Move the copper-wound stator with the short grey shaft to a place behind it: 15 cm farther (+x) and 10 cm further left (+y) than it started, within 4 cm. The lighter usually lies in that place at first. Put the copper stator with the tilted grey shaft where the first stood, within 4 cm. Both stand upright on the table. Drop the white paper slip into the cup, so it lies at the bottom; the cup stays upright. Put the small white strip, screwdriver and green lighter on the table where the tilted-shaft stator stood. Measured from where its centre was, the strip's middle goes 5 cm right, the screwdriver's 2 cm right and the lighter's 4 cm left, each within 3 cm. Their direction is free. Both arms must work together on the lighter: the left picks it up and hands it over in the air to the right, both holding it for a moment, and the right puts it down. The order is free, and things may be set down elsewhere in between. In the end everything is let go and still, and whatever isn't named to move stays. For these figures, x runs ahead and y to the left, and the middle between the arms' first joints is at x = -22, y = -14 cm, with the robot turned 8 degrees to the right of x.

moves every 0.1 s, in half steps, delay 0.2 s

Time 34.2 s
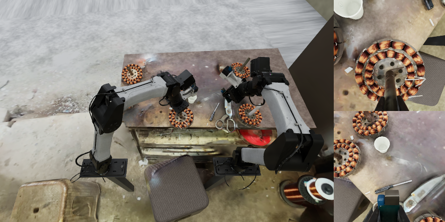C559 R566666371459582540570500571021 L517689361525596510558494419015

L444394510521482473490
L427392512521478473490
L442394520524480473490
L449394524527480470490
L455394527530480468490
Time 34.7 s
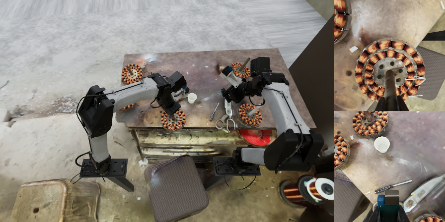C559 R566666371459582540570500571021 L502689358520597510565494425015

L456398529529480466490
L450396531532478466490
L449400536533478468490
L453404534533480468490
L451408539533482471490
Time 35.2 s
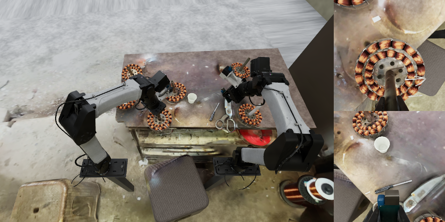C559 R566666371459582540570500571021 L486687357519597513574495433015

L447412540533482473490
L465416539533488473490
L468418537531490475490
L473420535531492475490
L483426534531496475490
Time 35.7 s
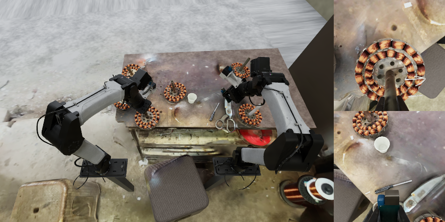C559 R566666371459582540570500571021 L471685358517597517583495445015

L488432535532496476490
L507444534532500476490
L519454534532504476490
L526462538534504475490
L532464544537504475490
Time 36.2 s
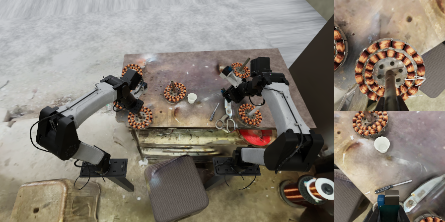C559 R566666371459582540570500571021 L464687357516597516586495449015

L534462550538504474490
L534472550535502474490
L532472547531502478490
L526478538527502479490
L521480529524502481490
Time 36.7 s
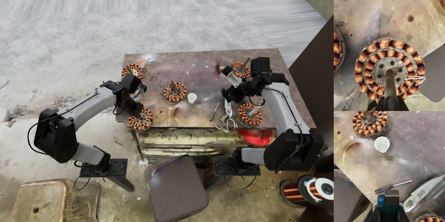C559 R566666371459582540570500571021 L465690358519596522585495448015

L517484522522502483490
L513488518519502485490
L513486518518502487490
L513490518516502488490
L511496515515502489490
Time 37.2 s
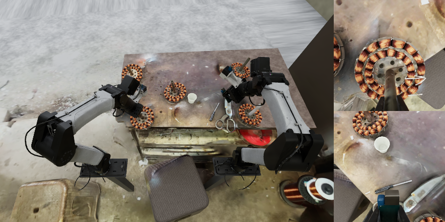C559 R566666371459582540570500571021 L465691358522594525585494448015

L509500513515502489490
L509498513513502491490
L509496513512502492490
L508496515510502493490
L508496515510502493490
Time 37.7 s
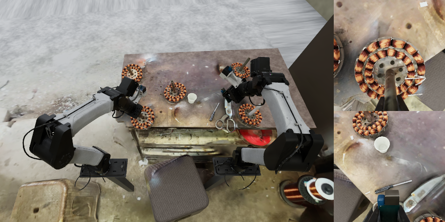C559 R566666371459582540570500571021 L465691358524593527585494448015

L508496515510502493490
L509496513510502493490
L509496513510502493490
L509496513509502495490
L509496513507502496490
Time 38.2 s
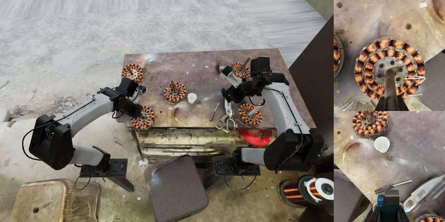C559 R566666371459582540570500571021 L465691358525593529585494447015

L509496513506502495490
L509496513507502496490
L509496513506502497490
L509496513506502497490
L508496515506502497536
L508496515506502497536
L505498509503502497527
L495504488
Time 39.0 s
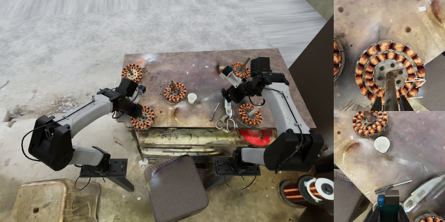C559 R566666371459582540570500571021 L467690361528590534584494446049

L490508480490500504500
L488508478490498504500
R483510499494504497490 L486490475490498504500
R468522497492506494490 L483472475493498504500
R446538494485510489490 L480442475
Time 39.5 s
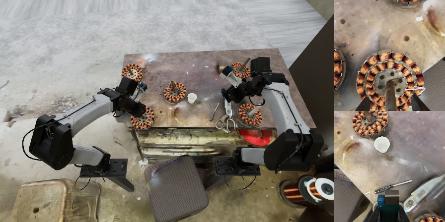C559 R566666371460582540571501571021 L467690361528590533584494446050

R438550494481514485490 L480414481
R448548499484520485490 L482412483
R452550503482524483490 L477422472
R452550506484526482490 L472434460
R443550505484526482490 L467434454
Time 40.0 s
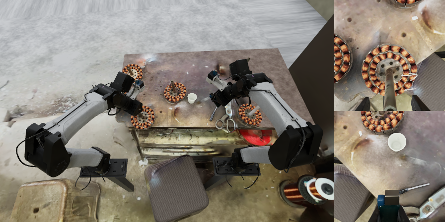C559 R553675368466589530571504570021 L464678358528590533584494446050

R440548505485526481490 L463438444
R437542508487526482490 L460446434
R436536512490526482490 L457456426
R434534514491526484490 L459460427
R431536511491524484490 L461464430
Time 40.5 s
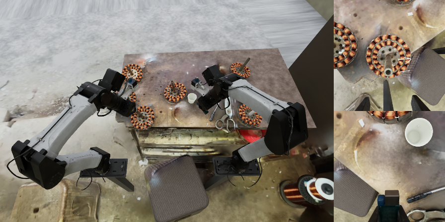C559 R540686365478596518577506564021 L459669350527590533584494446050

R432538508490524482490 L463466431
R432540505487524482490 L469472442
R433540501485522481490 L476476452
R437542495485522481490 L481480461
R445548493485520481490 L486486472
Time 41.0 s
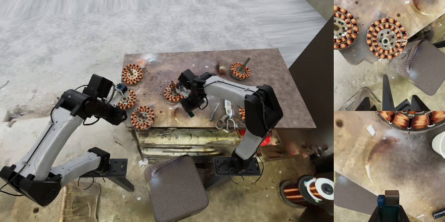C559 R523697365489599508583505555021 L452663337527591532584494446050

R459550491490516482490 L491488484
R472548493491514484490 L495488491
R482534495494510487490 L496488496
R487528498496508490490 L497486497
R493524498500506492490 L499486499
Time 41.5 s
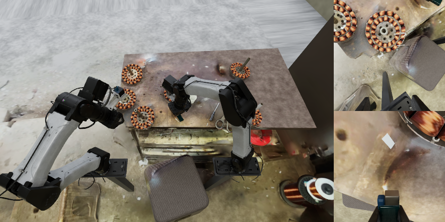C559 R514707364496600500588504548021 L450663334527591531584494446050

R497526497502504493490 L499488499
R496526498502502493490 L499494499
R499526499502500493490
R504524496500500492490
R506524495500500492490
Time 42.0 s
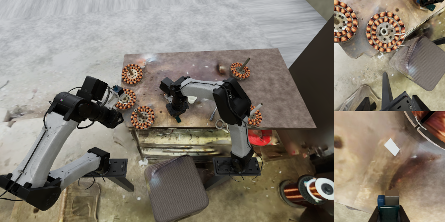C559 R512711365497600499589503545021 L450661334527591532584494446050

R507524493500500492490
R507528493500500492490
R507526493500498492490
R507520493500498492490
R506514495500498492490
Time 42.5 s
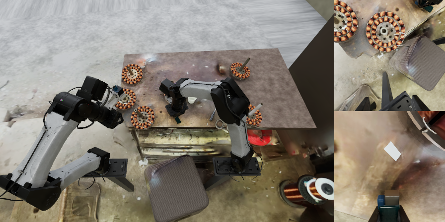C559 R512714365497600499589503545021 L450661334527591532584494446050

R507512493500498492490
R507512493500498492490
R507512493500498492490
R507510493499500493490
R507506496
R506502497
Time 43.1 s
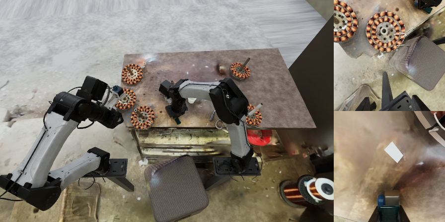C559 R511715364499600499589502546021 L450661334527591532584494446050

R504500499
hold
hold
hold
R501500499500500500514
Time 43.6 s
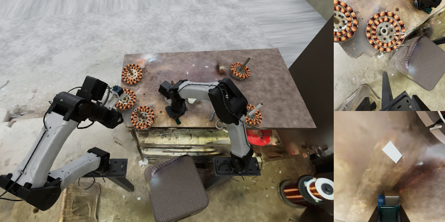C559 R512715364500600499589501545021 L450661334527591532584494446050

R501500499500500500512
R501500499500500500510
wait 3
R499476501
R499456501
R497434503501494501500
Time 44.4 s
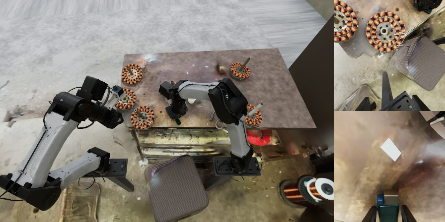C559 R513716364500600499589500545032 L450661334527591532584494446050

R490414509503490503500
R486418515505472506500
R488428516505456506500
R493448517504434504500
R492460521503422503500
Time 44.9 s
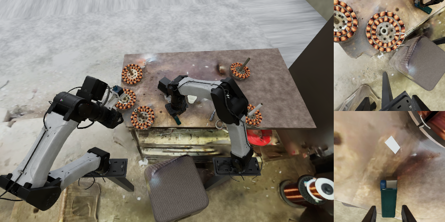C559 R512708365502600498585500552032 L450661334527591532584494446050

R490468525503412506495
R487476528501408504495
R490488525500406503500
R492496526499406501500
R494502527500406500500
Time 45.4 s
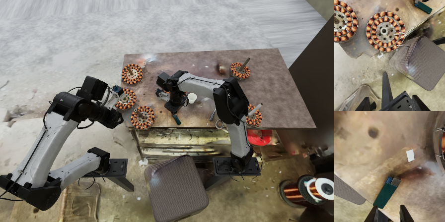C559 R509703367500600499550500586028 L450661334527591532584494446050

R494500529500406500500
R491500529500404503500
R490498531500404503500
R491500529499404501500
R493500528499404501500
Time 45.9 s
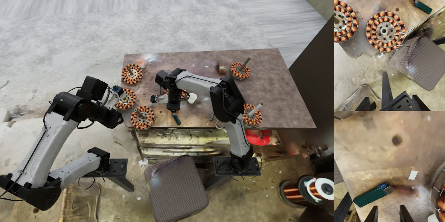C559 R508704371501600500503500600027 L450661334527591532584494446050

R492500526499404501500
R494500524499406501500
R493502525499406501500
R494506527497406500500
R496512525497410500500
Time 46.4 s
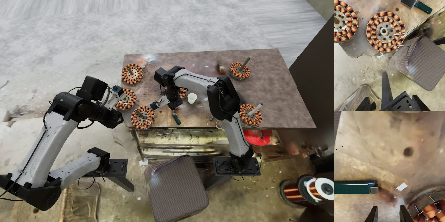C559 R506705375501600501445500583027 L450661334527591532584494446050

R496516522497414500500
R501524516497432500500
R498528515499448501500
R499522514497466503500
R499514511497480503500
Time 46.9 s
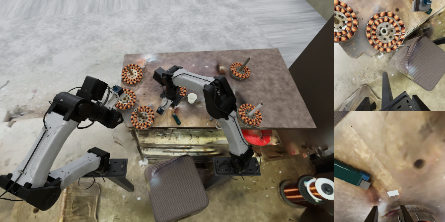C559 R505708378502600500413501550027 L450661334527591532584494446050

R502510509497490503500
R501504507499494501500
R501504507
R501504507
R501502507
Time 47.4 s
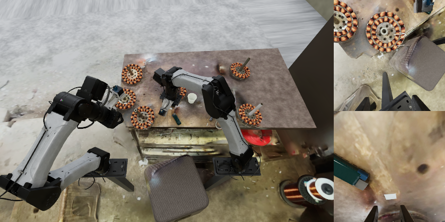C559 R505710379502600500410501543027 L450661334527591532584494446050

R498500504
R497496503
R496496498
R496498498
hold
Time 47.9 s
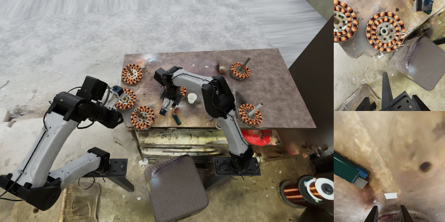C559 R505710380501600500409501542027 L450661334527591532584494446050

hold
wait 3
R501512499500498500500
R500520500500496500500
R500528500500494500500
R501532499499494499500
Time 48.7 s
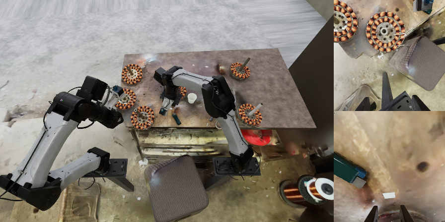C559 R505710380500600500409500542027 L450661334527591532584494446050

R503534497
R503530497
R503528497
R503528497
R503522497
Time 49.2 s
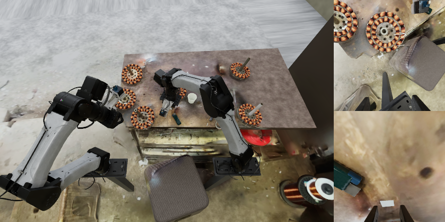C559 R504714380501600500408501540027 L450661334527591532584494446050

R504518496
R504512496
R504512496
R504510496
R504510496
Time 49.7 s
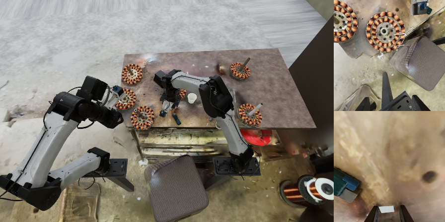C559 R504716380500600500408500540027 L450661334527591532584494446050

R504508496
R504508496
R504508496
R504508496
R504508496
R504508496
R504508496
R504508496
R504508496500500500472
R504508496500500500472
R503510497500500500484
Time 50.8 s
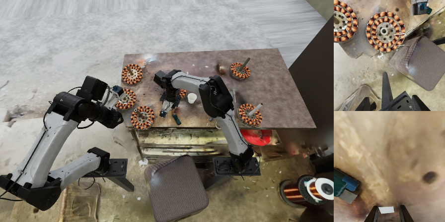C559 R504716380501600500408500539016 L450661334527591532584494446050

R503508497499500499485
R503508497497500500485
R503508497
R503488497
R503468497
R503428497
R504392499
R508376506503510503490
R521380508503520503490
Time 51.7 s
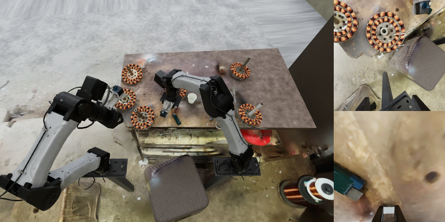C559 R505712380501600499408501539015 L450661334527591532584494446050

R539398508503534503490
R545408514505544506490
R546422518508552509490
R546434518509554510490
R543448518509556510490
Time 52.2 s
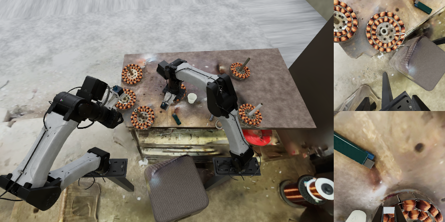C559 R510700383500600499416500554015 L450661334527591532584494446050

R537456523512556513490
R533458527513558515490
R531458531515558516490
R529456533516558515490
R529456536516558515490
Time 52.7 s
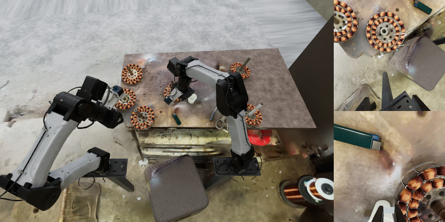C559 R520699385499600500438499578015 L450661334527591532584494446050

R531456534516558515490
R531456534518558514490
R532460533518556514490
R532462536519556515490
R526472535518550514490
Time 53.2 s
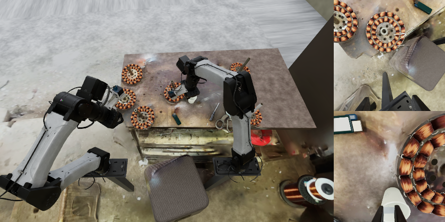C559 R528699388496600504467495594015 L450661334527591532584494446050

R521476535518544511490
R512478532518534511490
R504478526517524509490
R501474526515516508490
R497472527517512507490
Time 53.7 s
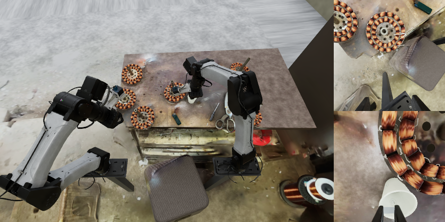C559 R534703390495600507490493599015 L450661334527591532584494446050

R496472525517510507490
R499478520514510506490
R499480520512508505490
R499474520512508505490
R499468523514506504490
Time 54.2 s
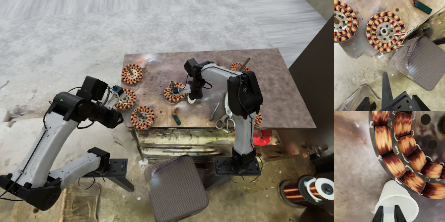C559 R534706390494600508493492599015 L450661334527591532584494446050

R499468520512506505490
R499468520512506505490
R499466517511506503490
R499466517511506503490
R499466517511504503490
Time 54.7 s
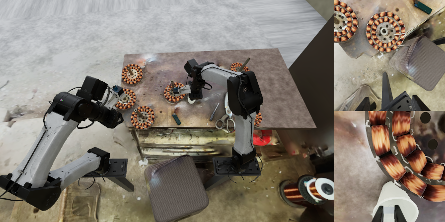C559 R534706391494599509494491599015 L450661334527591532584494446050

R498470515511504503490
R498480513507502502490
R497490508
R497498506
hold
